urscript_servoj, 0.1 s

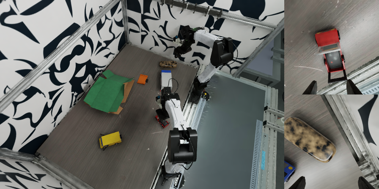R joints -42 83 64 -57 -3 -11, 231 -495 130, 23 -12 -97, -50 -87 -1, 74. L joints -62 99 75 -66 0 -20, 145 31 96, -1 0 -100, -66 -75 0, 45. Camera 127 384 944, 22 -45 -87, -90 -44 0
servoj([-0.7278, 1.4474, 1.1215, -0.9954, -0.0554, -0.1993]) # right
rq_move(51) # right
servoj([-1.0902, 1.7294, 1.3129, -1.1536, -0.0009, -0.3525]) # left
rq_move(131) # left

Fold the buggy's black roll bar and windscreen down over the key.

rq_move(50) # right
servoj([-1.0817, 1.6989, 1.3111, -1.1635, -0.0081, -0.0878]) # left
rq_move(128) # left
